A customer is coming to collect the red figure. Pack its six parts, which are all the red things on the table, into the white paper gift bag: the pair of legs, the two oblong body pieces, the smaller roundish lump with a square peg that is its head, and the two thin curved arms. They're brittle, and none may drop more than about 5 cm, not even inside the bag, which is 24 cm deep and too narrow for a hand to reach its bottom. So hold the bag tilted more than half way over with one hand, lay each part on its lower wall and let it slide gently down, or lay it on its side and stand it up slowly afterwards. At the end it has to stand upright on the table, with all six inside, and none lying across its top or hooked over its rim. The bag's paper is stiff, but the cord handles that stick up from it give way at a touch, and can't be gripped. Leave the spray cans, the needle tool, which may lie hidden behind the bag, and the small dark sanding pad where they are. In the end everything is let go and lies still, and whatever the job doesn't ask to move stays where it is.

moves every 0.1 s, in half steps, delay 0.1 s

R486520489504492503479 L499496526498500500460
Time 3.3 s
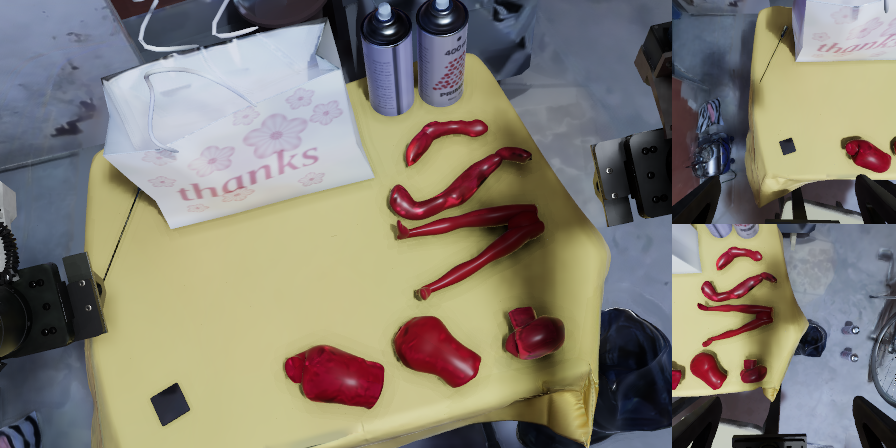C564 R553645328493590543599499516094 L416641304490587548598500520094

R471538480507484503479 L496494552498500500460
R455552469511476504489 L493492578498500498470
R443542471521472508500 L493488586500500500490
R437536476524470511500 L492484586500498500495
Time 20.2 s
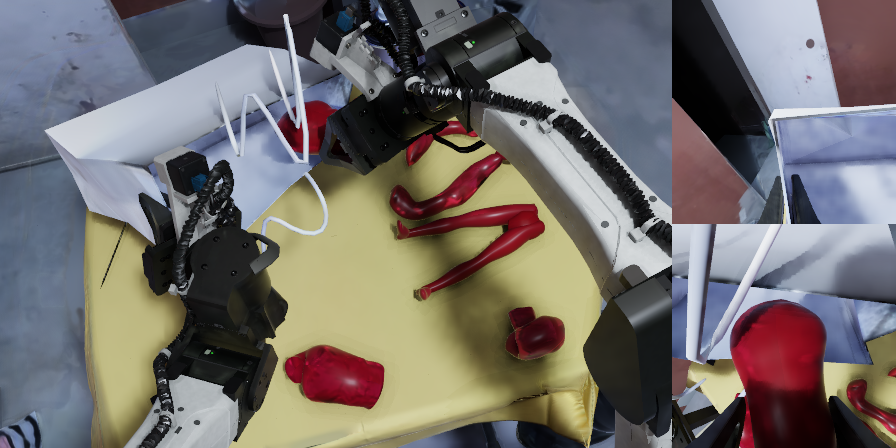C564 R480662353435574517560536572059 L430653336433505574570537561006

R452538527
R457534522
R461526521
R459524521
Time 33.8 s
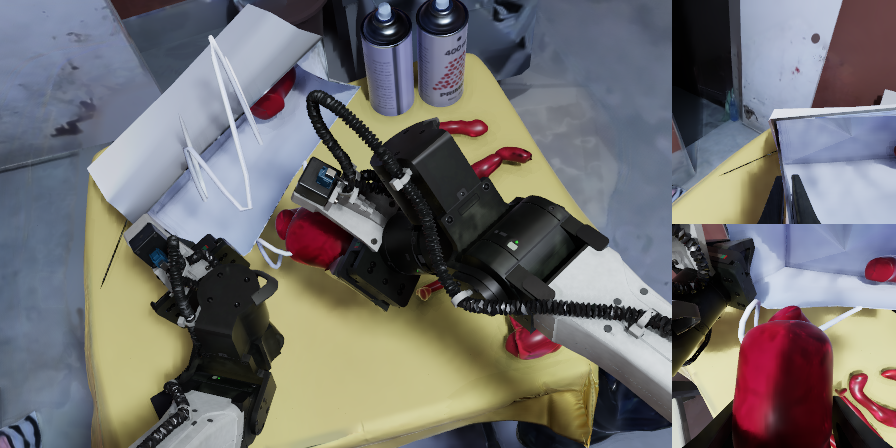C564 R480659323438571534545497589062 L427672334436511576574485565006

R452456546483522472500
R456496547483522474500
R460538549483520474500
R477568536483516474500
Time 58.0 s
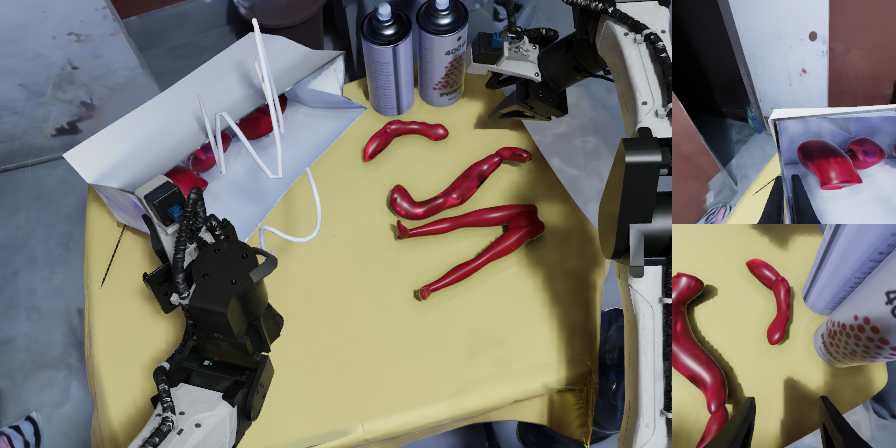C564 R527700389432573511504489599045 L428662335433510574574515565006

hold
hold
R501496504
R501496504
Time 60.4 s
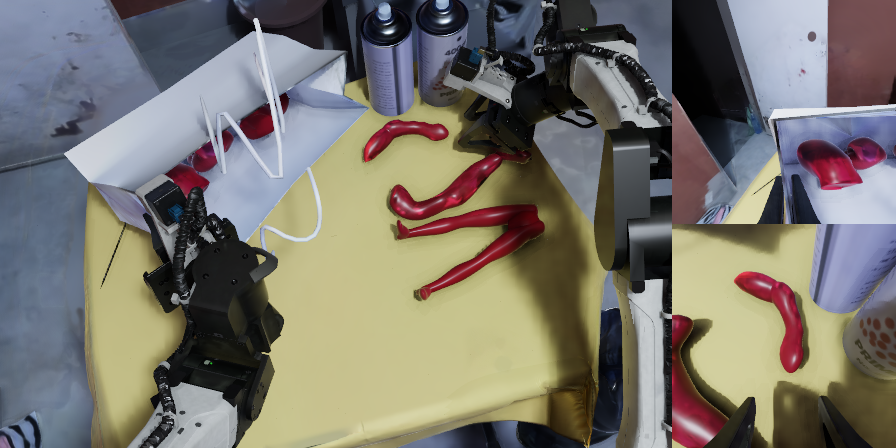C564 R518710386429569514528509596045 L428662335434510574575515565006

R470440517509530518500
R477442516511524516500
R479438522516516511500
R481436525519506508500
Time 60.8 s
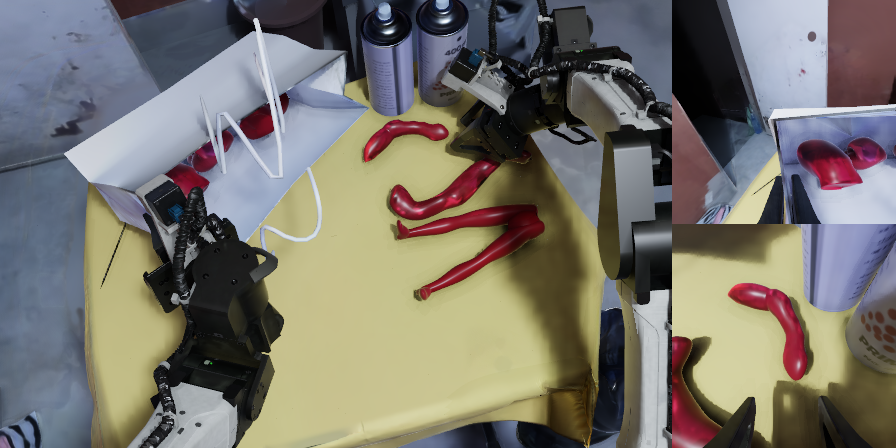C564 R516710385428566520539515591045 L428662335434510574575515565006

R482438519519502506500
R481440513517500505500
R484440511517500505500
R484446509518500503500
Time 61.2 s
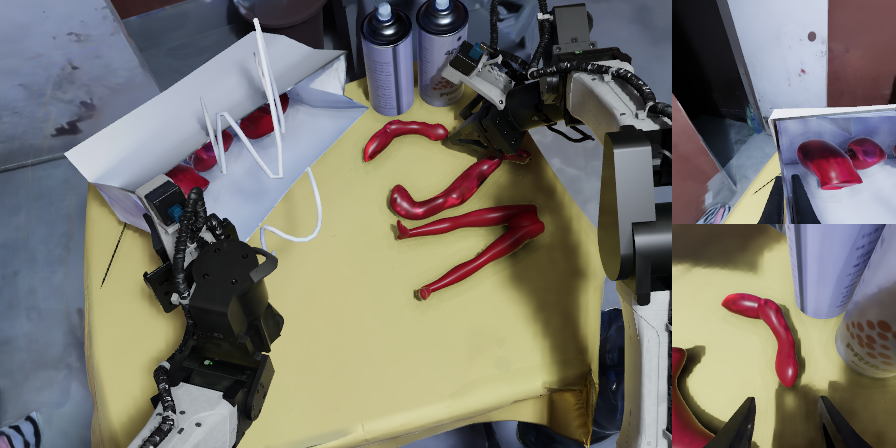C564 R516709387427565523541515590045 L428662335434510574575515565006

R491460506514498503500
R497482506508500502500
hold
R504510499
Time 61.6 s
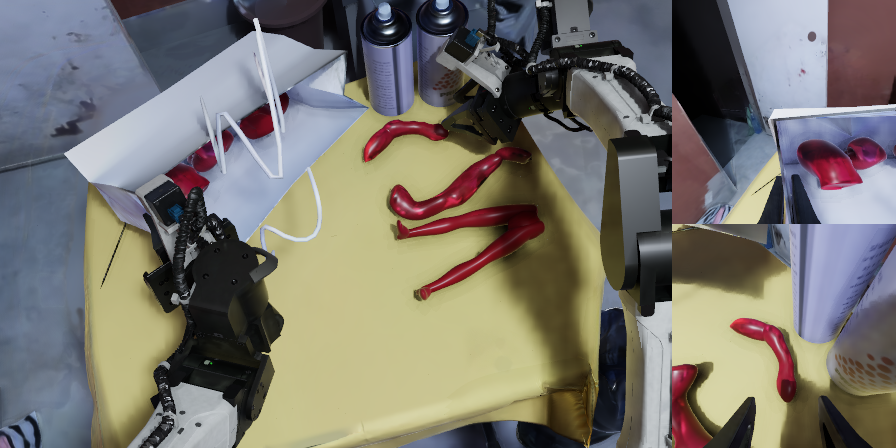C564 R514701388426561528540508591045 L428662335434510574575515565006

R502510498
R502508498
R502508498
R502506498
R502506500
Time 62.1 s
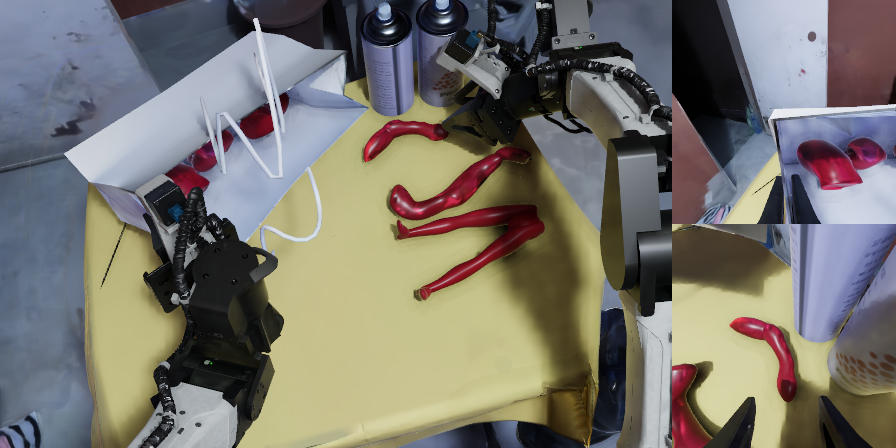C564 R514702388426561528541508591045 L428662335434510574575515565006

R502504500
R502504500
R502504500
R502504500
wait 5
R484526507
R467550512498498498500
R465556512
R461576511
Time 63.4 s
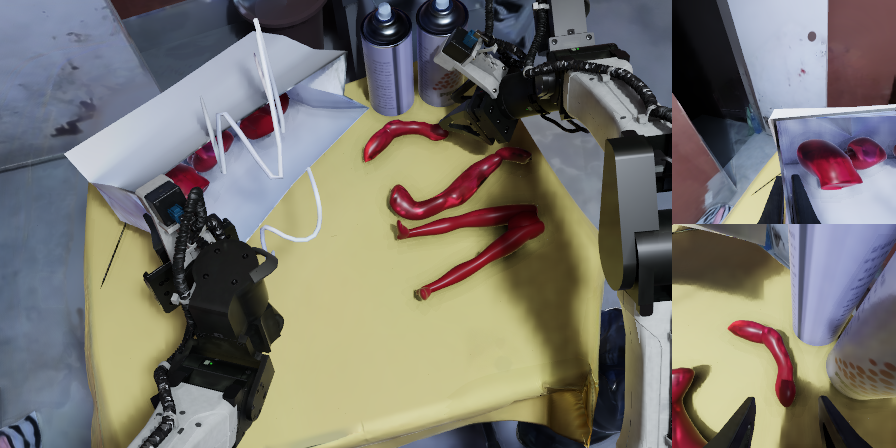C564 R512703389425561528540507591045 L428662335434510574575515565006

R467578514
R476568518
R482562517
R487548514
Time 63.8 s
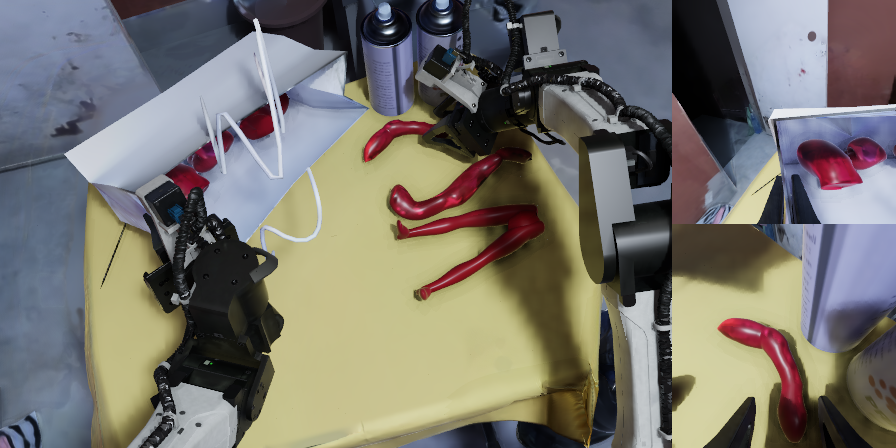C564 R507711389425561526539509592045 L428662335434510574575515565006

R491536513
R492528509500502498494
R495526507498502498494
R495526505498502498488
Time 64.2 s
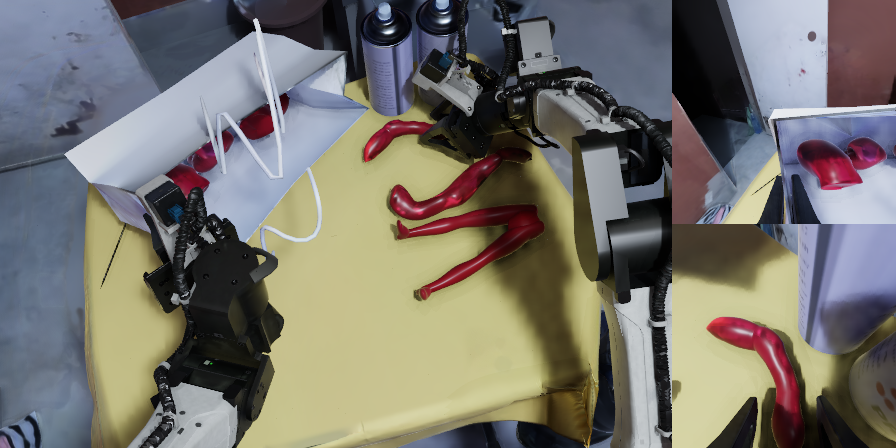C564 R506713391425561527540508591041 L428662335434510574575515565006

R495528503496500497488
R496528501498500498488
R496524501498500498488
R497510504500500498488
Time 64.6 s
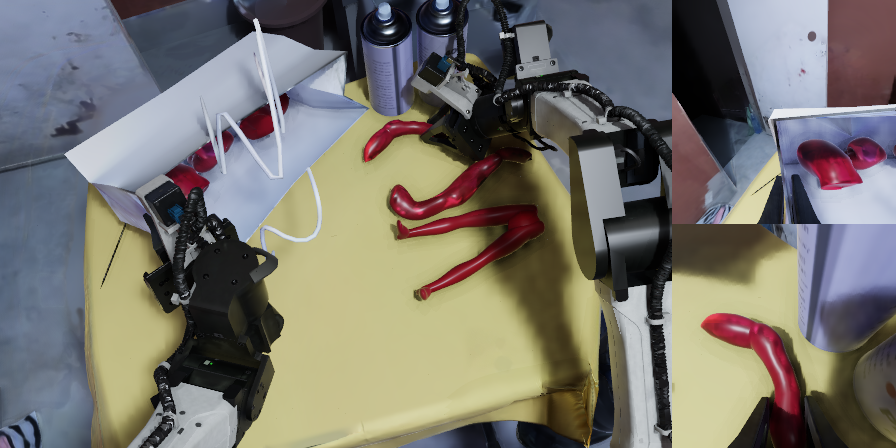C564 R505715391426561527540509591023 L428662335434510574575515565006

R500508500498500498489
R500508500498500498489
R500508500498500498494
R500508498498500498494
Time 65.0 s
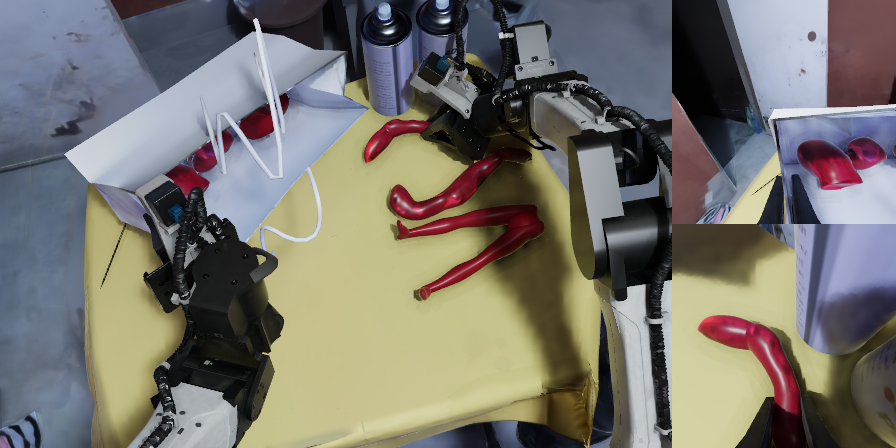C564 R505716391426561527540508591020 L428662335434510574575515565006

R505486497498500500494
R509466494496500499504
R516426491
R522390490
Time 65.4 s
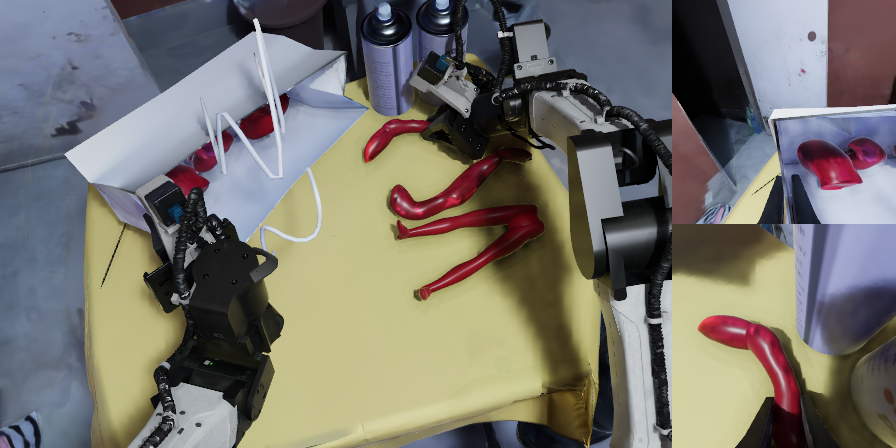C564 R505716391426562526540509591020 L428662335434510574575515565006

R520392494
R515396497510498502500
R513408498514498503500
R512418502514498503500
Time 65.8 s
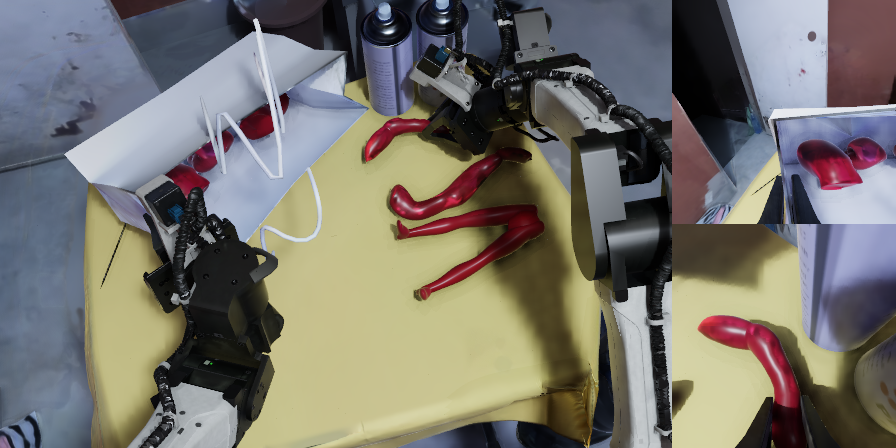C564 R506712389427565523541514590020 L428662335434510574575515565006

R511422504513498505500
R511422504515498505500
R511422508515498505500
R507434507515498505500
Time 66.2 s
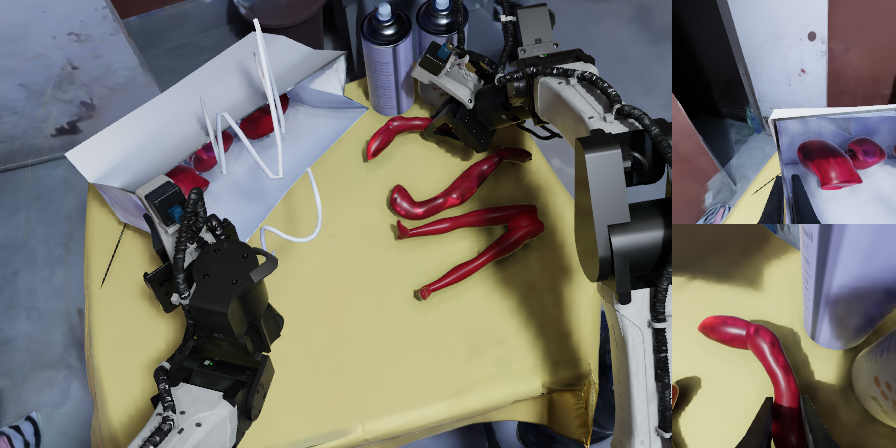C564 R507709389428565523541513590020 L428662335434510574575515565006

R500458502509498506500
R494484499
R493502497
R494508497
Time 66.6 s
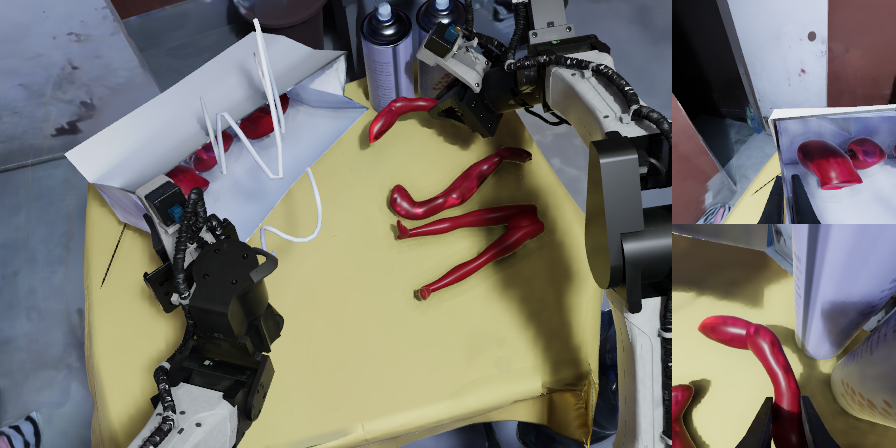C564 R508701390427562527540508591020 L428662335434510574575515565006

R496508499
R496510499
R498510500
R498510500
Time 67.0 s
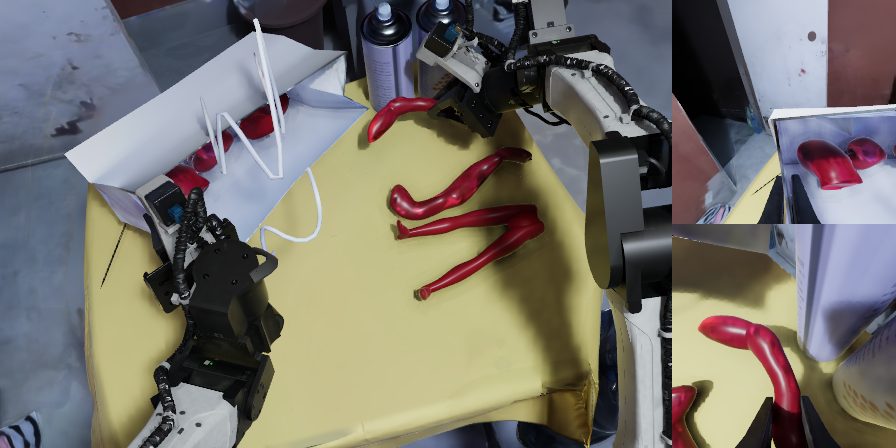C564 R508701390426562526540509591020 L428662335434510574575515565006

R498510500
R498510500
R500510500
R500512498
R500512498
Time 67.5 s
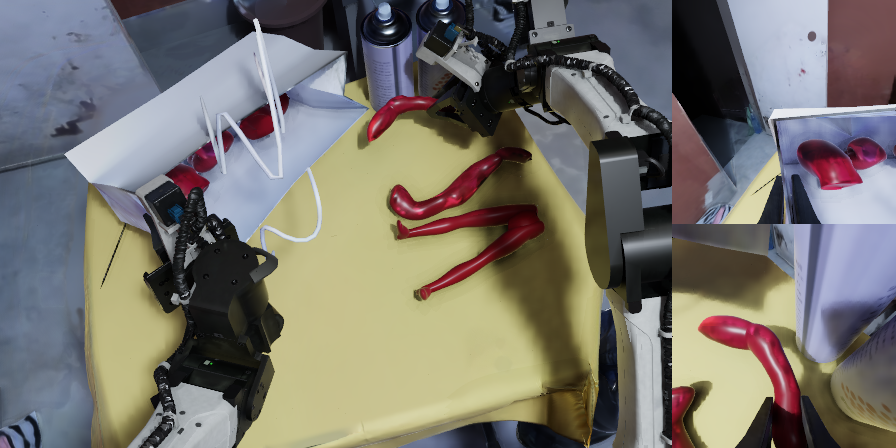C564 R508700390426561527540508592020 L428662335434510574575515565006

R500510498
R500508498
R500508498
R500508498
R500508498
R500508500
R500506500
R502506500
R502506500
R506490479497506495500
R511476455495510493500
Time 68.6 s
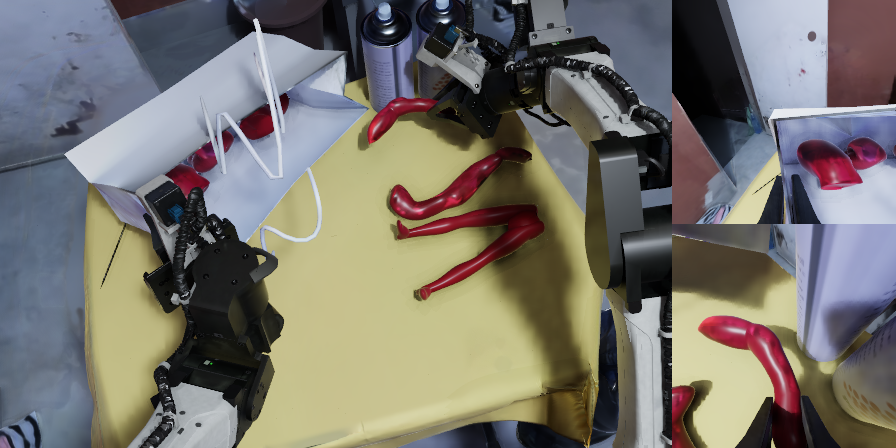C564 R508701390426561527540508591020 L428662335434510574575515565006

R519444422496516489500
R527390416507522487500
R527350416515526485500
R524348417518526483500
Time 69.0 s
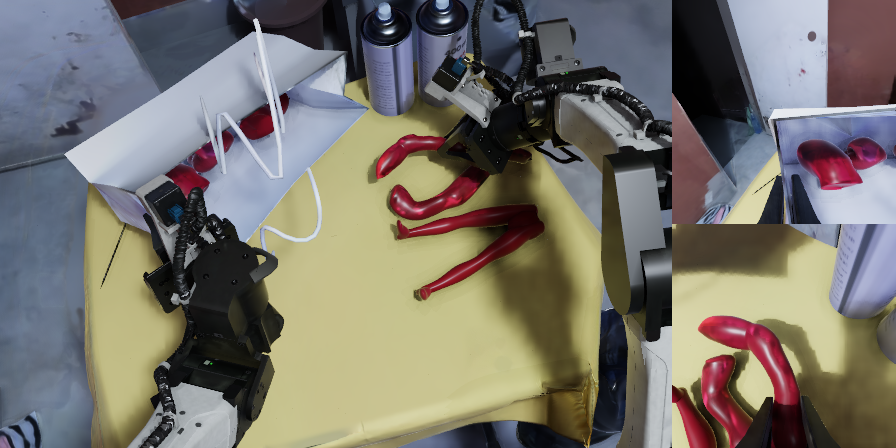C564 R511701374430568524547517587020 L428662335434510574575515565006

R515368413512530482500
R510392404502532478500
R494402403494536477500
R484400405492540476500
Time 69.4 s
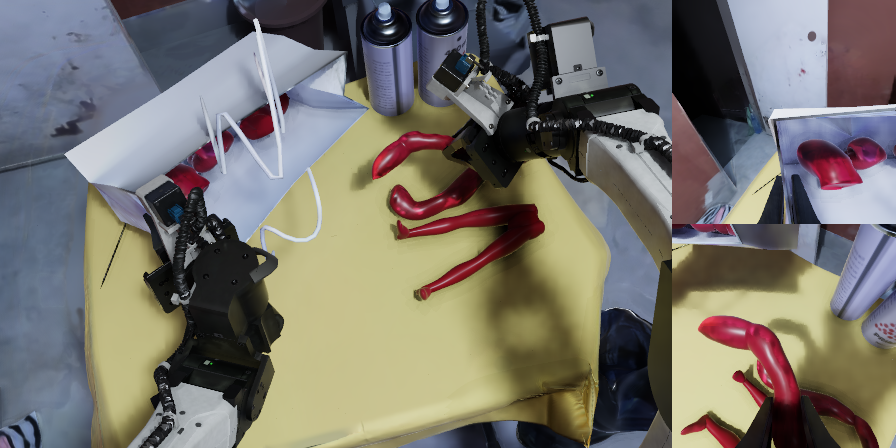C564 R511681361438570536557508582020 L428662335434510574575515565006

R465400416491542474500
R458402425489546473500
R447398447493548474500
R444392461497552475500
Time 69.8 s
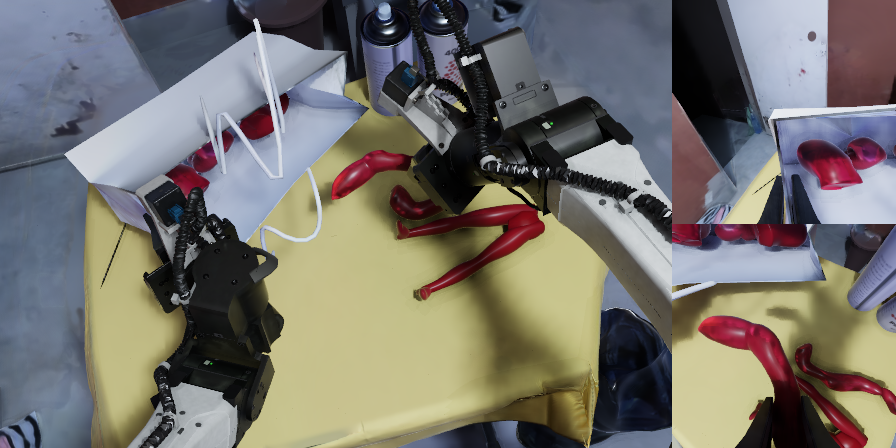C564 R499668347451578538567506574020 L428662335434510574575515565006

R443398469497554475500
R442416474493554472500
R456468498491550472500
R474506517495542475500
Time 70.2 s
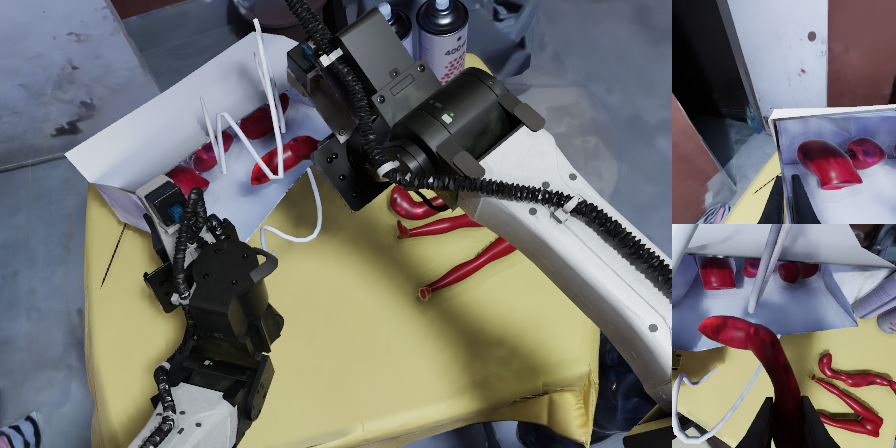C564 R479651341461582543577503564020 L428662335434510574575515565006

R504524523496534477500
R509532536501526482500
R501526547508518489500
R497514548511512494500
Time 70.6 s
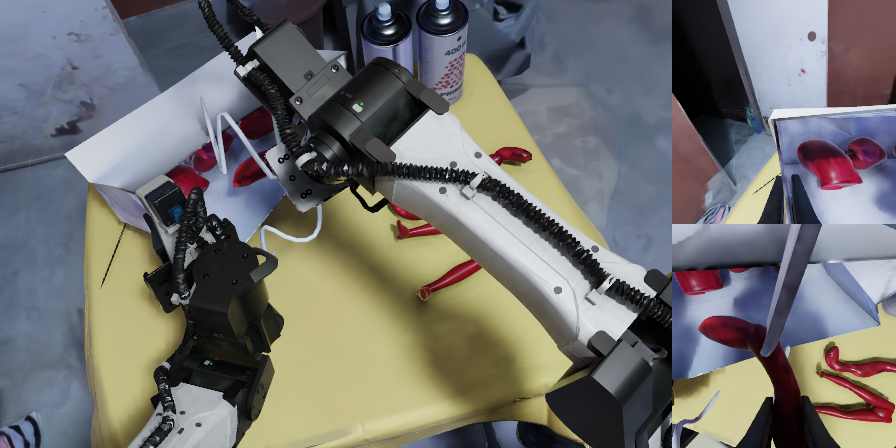C564 R474659344475588540584499554020 L428662335434510574575515565006

R485516556515510497500
R478514561516508499500
R477508565518508501500
R485492554518508501500
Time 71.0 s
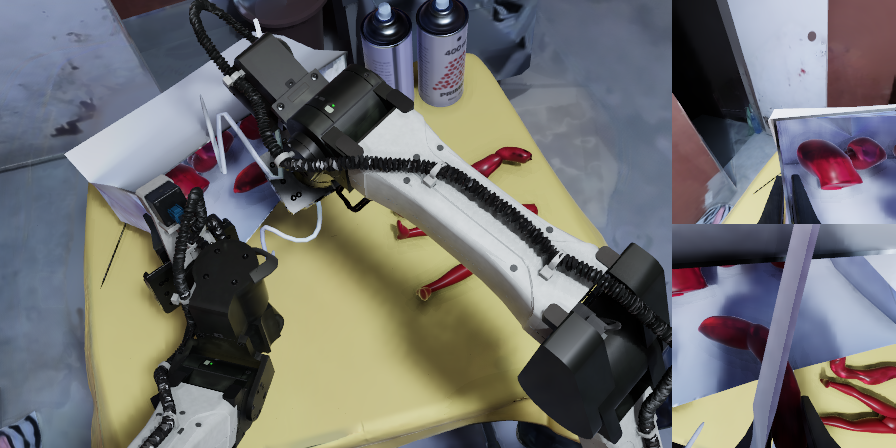C564 R470668348478590538584498554020 L428662335434510574575515565006

R491488549518508501500
R495488548518508501500
R494492550518508501500 L502496500
R492494553518508501500 L502494500
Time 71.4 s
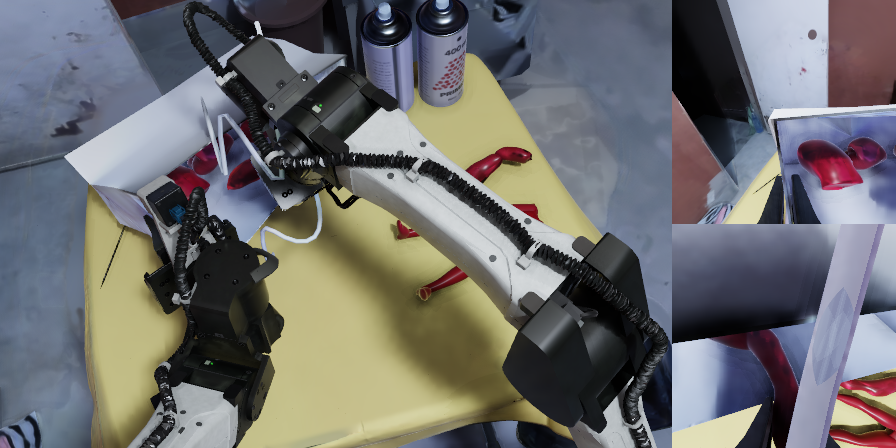C564 R468671350477589539584498554020 L428663335433511574574516565006

R489494555518508501500 L502492500
R491494559520508502500 L502490500
R492494562520510500500 L506488501507502497495
R494496562520510500500 L507488503507504497495
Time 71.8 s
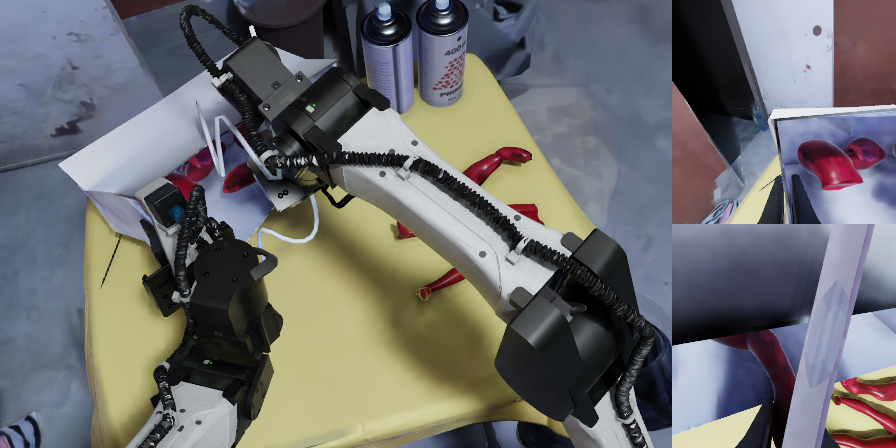C564 R466672350476590537584500554020 L426664334431512572572518566006

R493498566522510500500 L509486504507504495495
R498496565522512500500 L513486507507506495495
R502494565525512499500 L515486507509508496495
R502490565525512499500 L515484509509508494495
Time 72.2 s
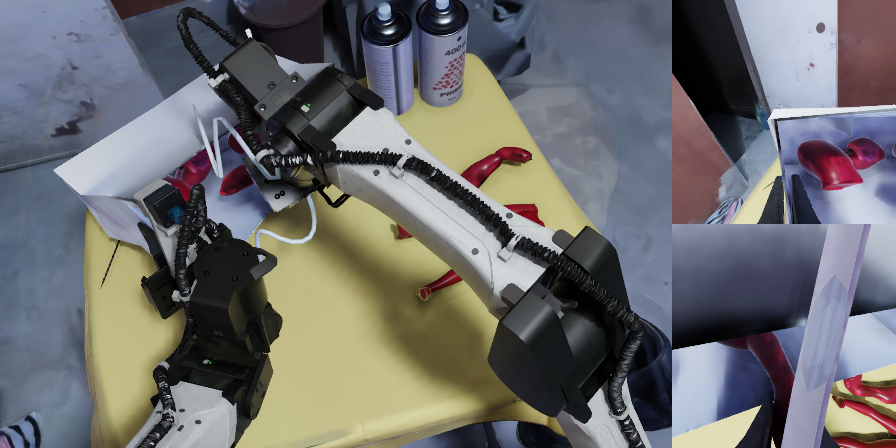C564 R465674351476590536584501555020 L426664334430512570571520567006

R502488564525512499500 L515482509511508494495
R502488564524512501500 L515482509511508494495
R502488564524512501500 L517482509511508494495
R504486564524512501500 L517482509511508494495
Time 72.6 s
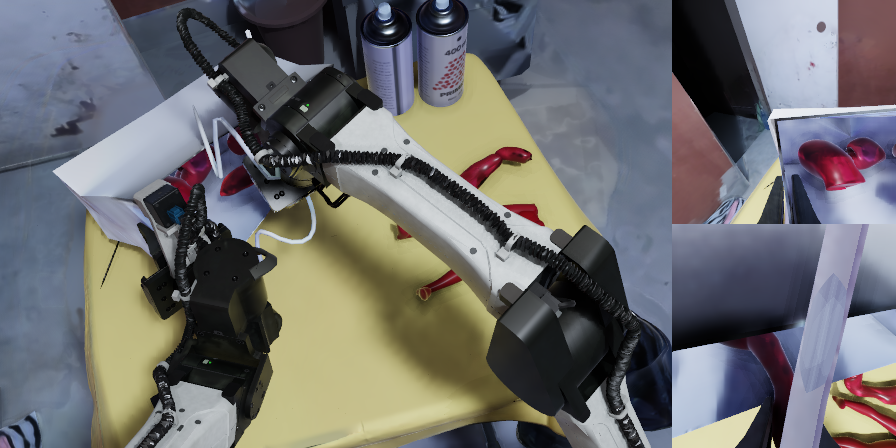C564 R465674351476590535584501555020 L426664334430512570571521567006

R502486564524512501500 L517482509511508494495
R510482534516508499500 L517482509511508494495
R517476505508506500500 L517482509511508494495
R523472484502504500500 L517482509511508494495
R540442471506506499500 L515482509511508494495
R557412460510506500500 L513482509511508494495
R568382454516506499500 L505482505511504494495
R575364447518506499500 L494486499507498497495
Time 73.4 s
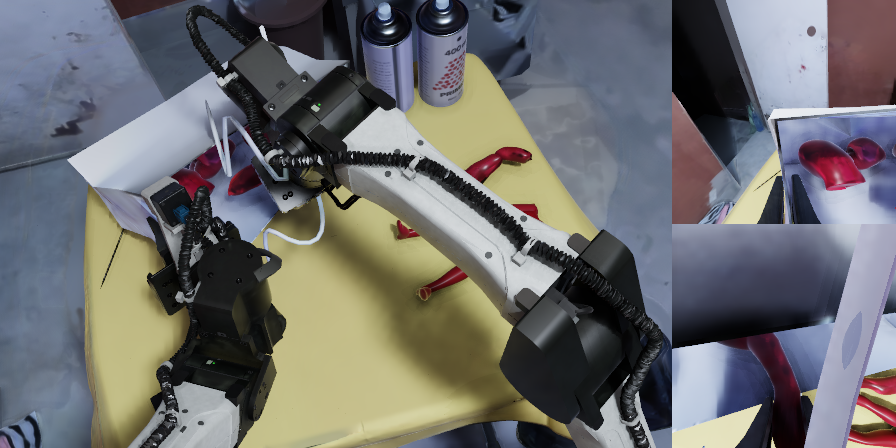C564 R469670348477590536585501553020 L429663335435511575576516564006

R580362446521508498500 L485494493498492502495
R584366447521508496500 L485502491493492507495
R568398464520508494500 L487504491491492506495
R551424479517508495500 L487504491491492506495
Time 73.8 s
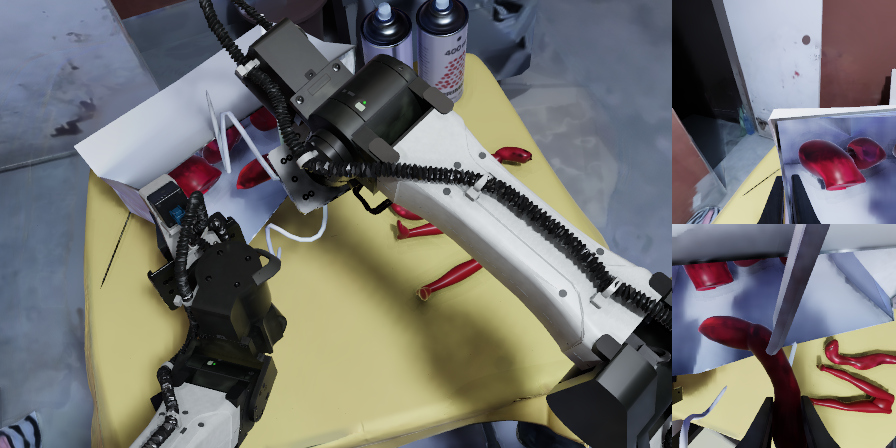C564 R476655341475588540585500553020 L430662336436510576577510563006

R536446491515508495500 L489504492491494506495
R529456495513506496500 L491504494491494506495
R527454497513506496500 L493504497493496505495
R525454499515506499500 L494502499
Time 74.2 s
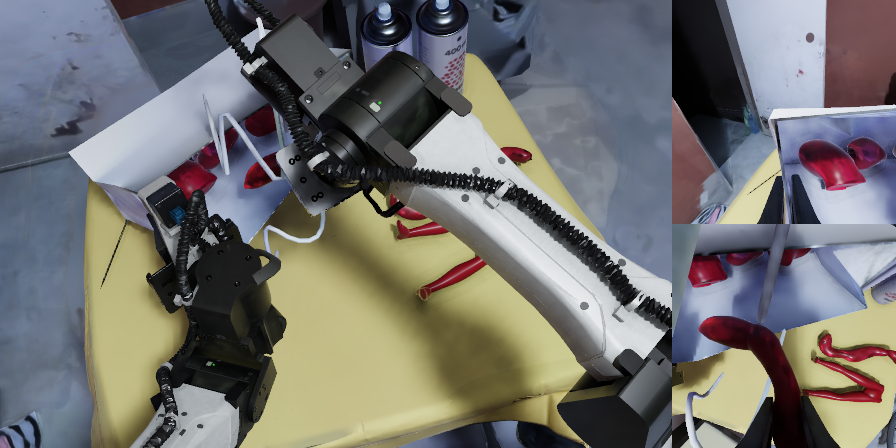C564 R479653339477588541585498552020 L429662335434510575575513564006

R523456498515504499500
R517466497510504500500
R510480500506502499500 L502498502
R504494503
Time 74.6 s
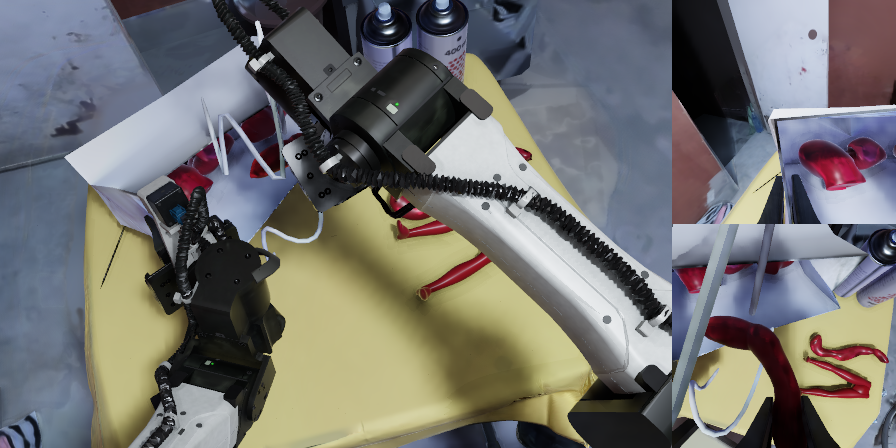C564 R481647339478586546586495550020 L428662335433511574574516565006

R500504502
R498506502
R498506502
R498506502
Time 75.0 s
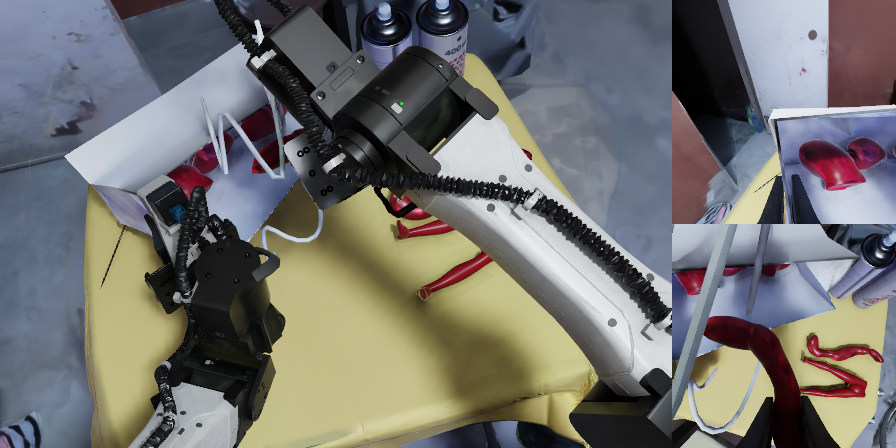C564 R482647339479586547587494550020 L428662335433511574574516565006

R496506501
R498506502
R498506502
R498504502
R496504501
R498504502
R498504502
R498504502
R498504502
R498504502
R498504502
R498506508493492503500
R499508514489486504500
R502512523482476507500
R507516528476468508500
R496532532474462509500
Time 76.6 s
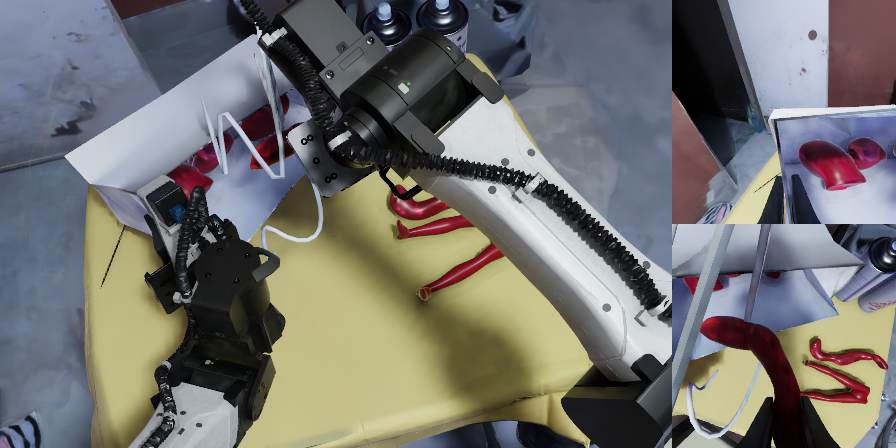C564 R482647343474587543584499554020 L428662335433511574574515565006

R482544531471458511500
R461562525476464508500
R449568523483474505500
R458552508487482504500
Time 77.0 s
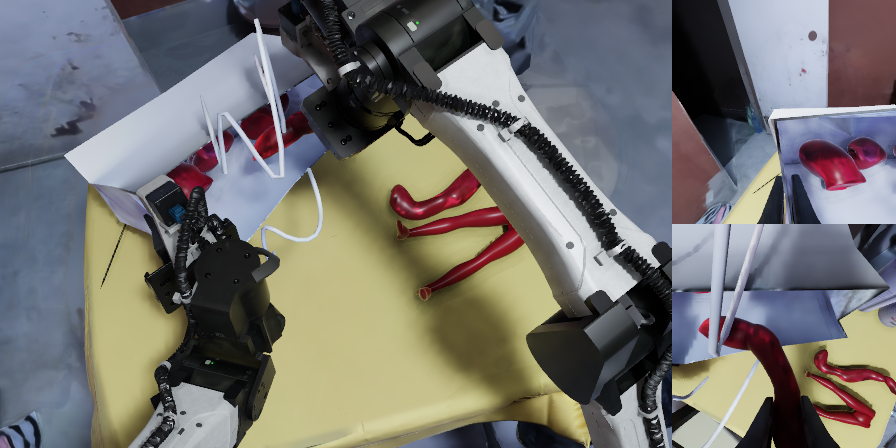C564 R481654351466589529576508564020 L428662335433511574574515565006

R456542516495488505500
R451532523500492508500
R448532527502494509500
R455524522503494507500
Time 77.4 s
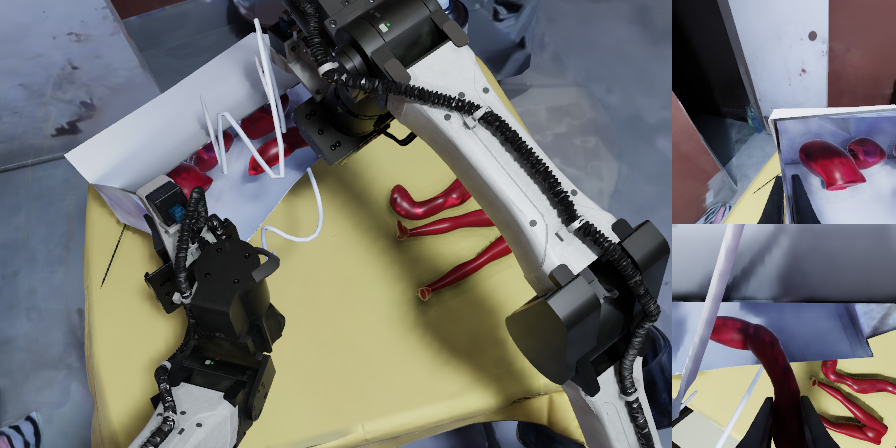C564 R477662353466591524574510567020 L428662335433511574574515565006

R460520519501496506500
R464514517503496507500
R466516516501496506500
R469520512499496506500
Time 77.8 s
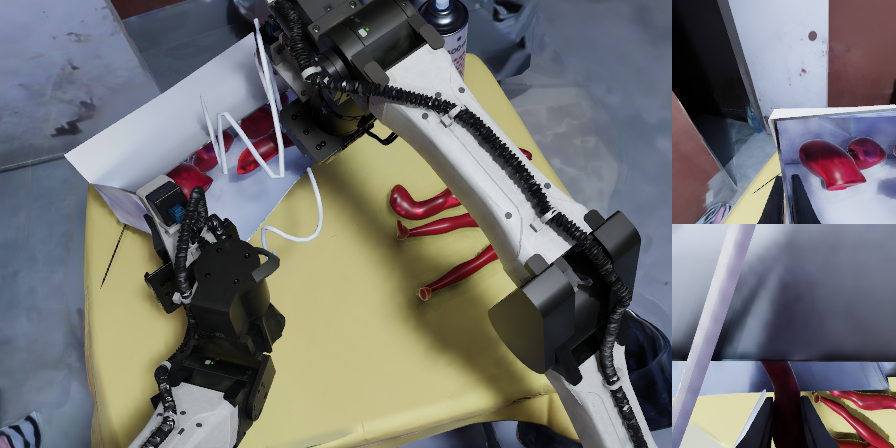C564 R473665356465591524573510568020 L428662335433511574574515565006

R471520513499498506500
R471518511
R472514509501498506500
R472514509501498506500
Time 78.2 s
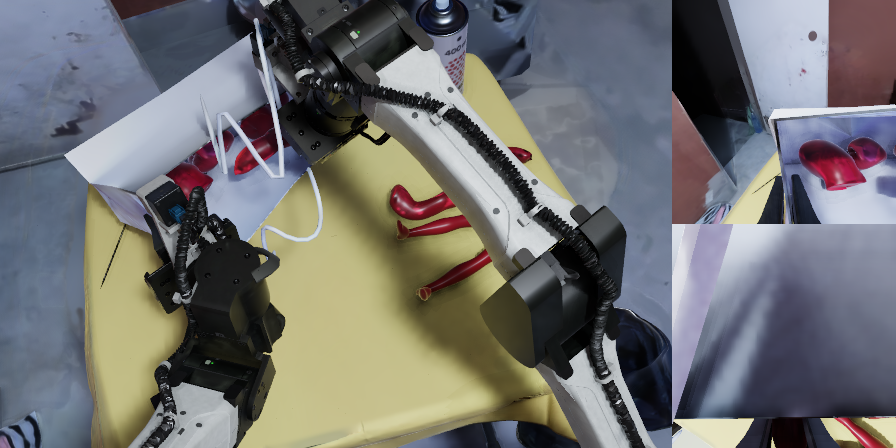C564 R471668358465591524573510568020 L428662335433511574574515565006

R472512507
R477514506
R481512504
R483508503
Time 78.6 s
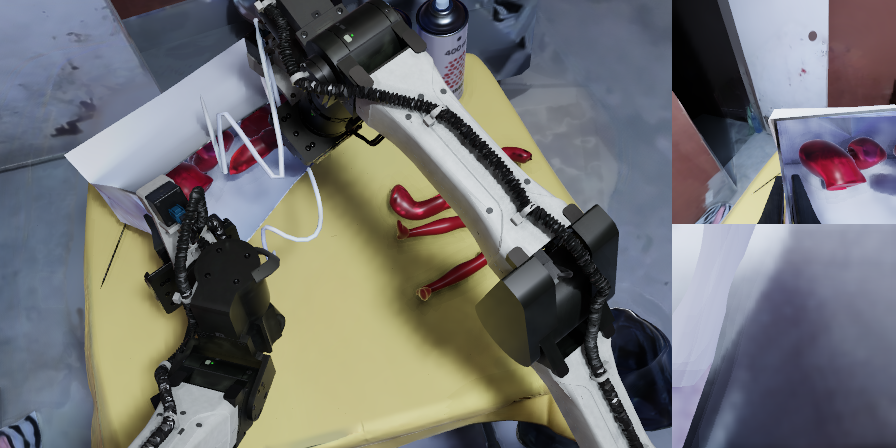C564 R469669359465590524572510568020 L428662335433511574574515565006

R485504503
R485502503
R485504503
R485504501
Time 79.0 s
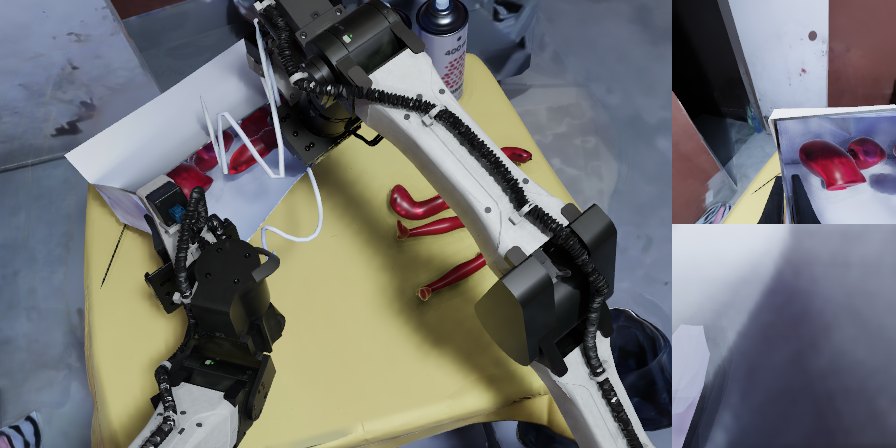C564 R469669359464590524572510568020 L428662335433511574574515565006

R488504500
R492502498
hold
hold
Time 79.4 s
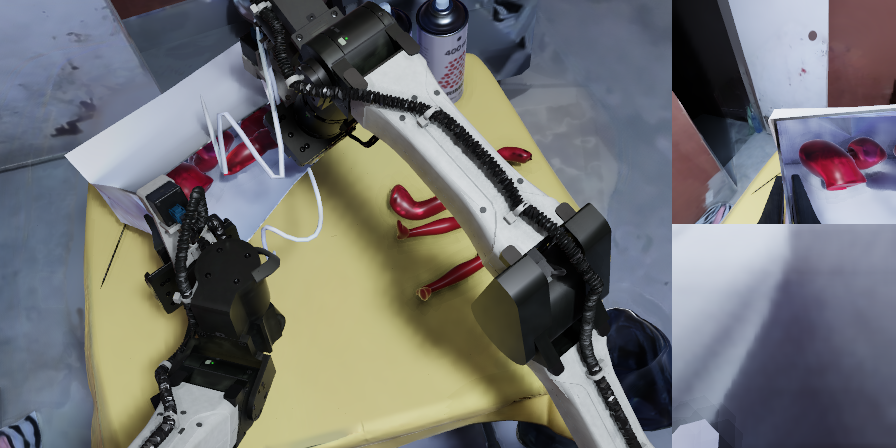C564 R467670359463590524572512569020 L428662335433511574574515565006

hold
hold
R502498500500500500516
R502498500500500500516
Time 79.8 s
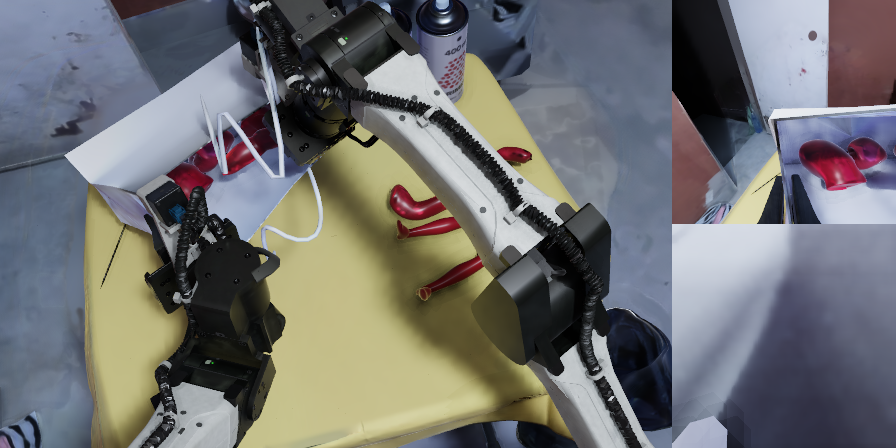C564 R467670359462590524572512568022 L428662335433511574574515565006

R502500500500500498510
hold
R504504499
R505506497
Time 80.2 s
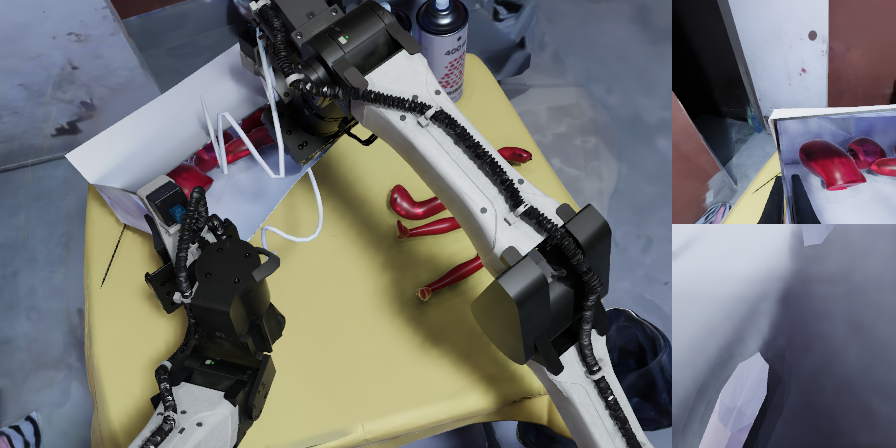C564 R467669360462589524572512569034 L428662335433511574574515565006

R517490487
R531474475
R555452460498498498500
R578428442
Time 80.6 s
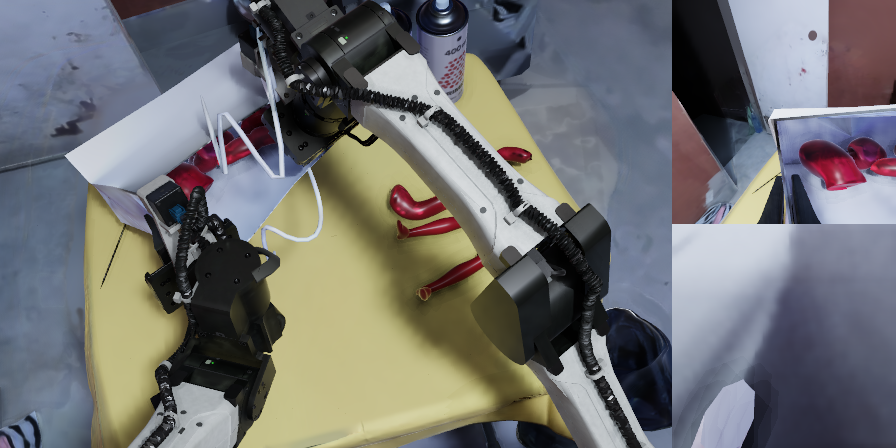C564 R467670359463590523572512568034 L428662335433511574574515565006

R591434448507490505540
R599454464514482513540
R591488481515478515536
R571514503519474518516
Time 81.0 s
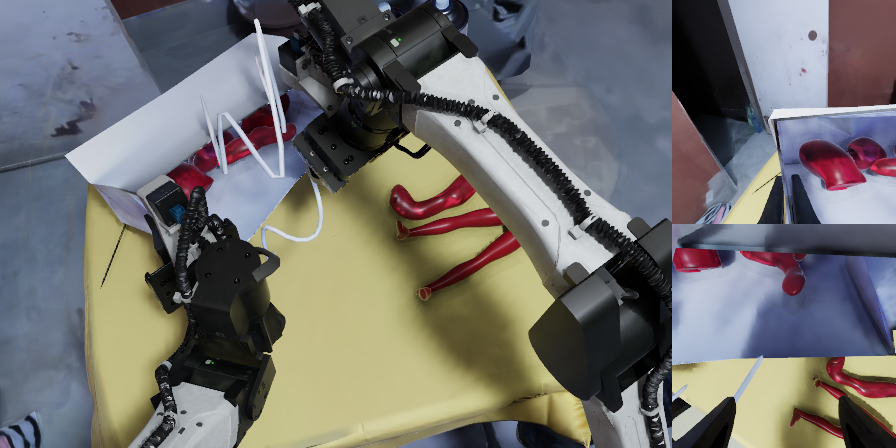C564 R481667351463591520571514570078 L428662335433511574574515565006

R553526512522470521508
R549528511524466523500
R531500508524472521500
R533490508528470522500
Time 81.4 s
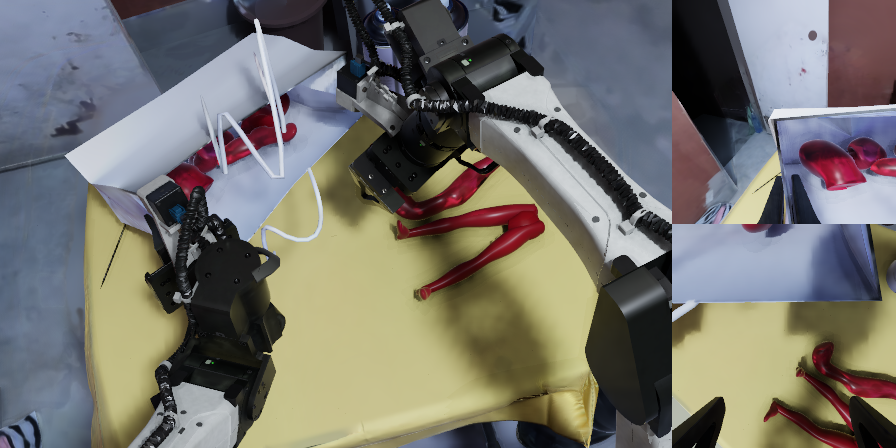C564 R493678351457589516564517575089 L428662335433511574574515565006

R540490504530468522500
R556506495528466524500
R545498497523474519500
R545496497523472519500
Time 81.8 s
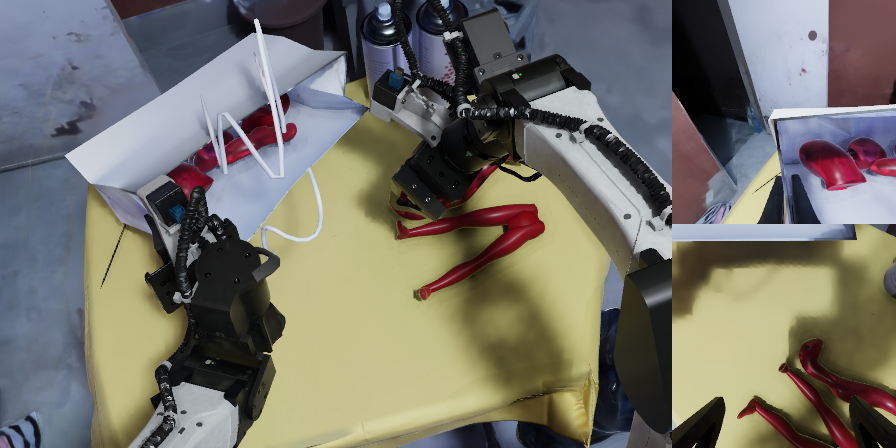C564 R502683352448584517555517582089 L428662335433511574574515565006

R546494493527466519500
R558506485524462521500
R550500485521472516500
R548498483521470518500
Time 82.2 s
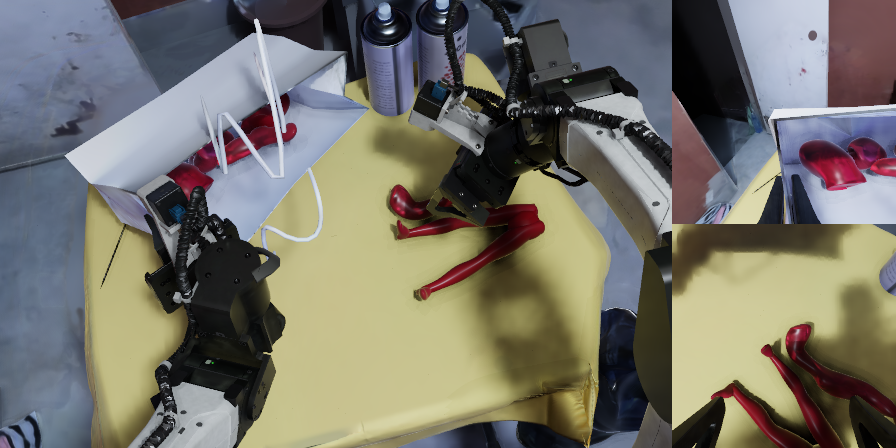C564 R511688353441579516545516588089 L428662335433511574574515565006

R549504479521466520500
R560516473520462522500
R550518473511472516500
R548532464507470516500
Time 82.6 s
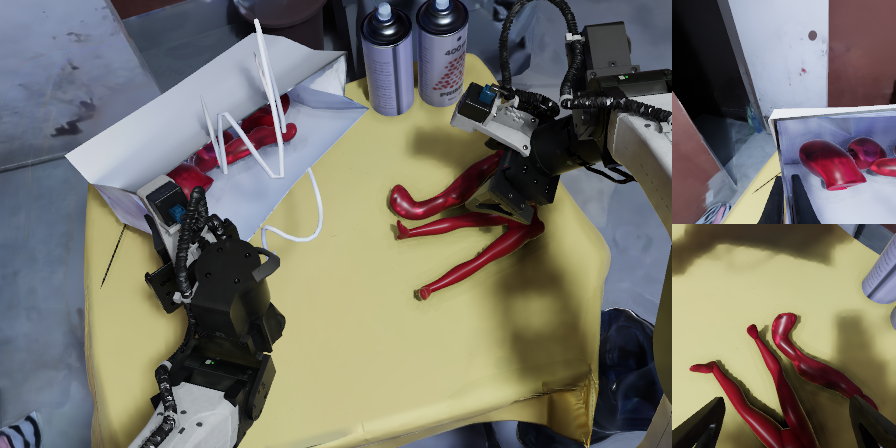C564 R522688355434573518534507594089 L428662335433511574574515565006

R547536456505466517500
R554538453504464521500
R549526459501472518500
R535510464505474517500
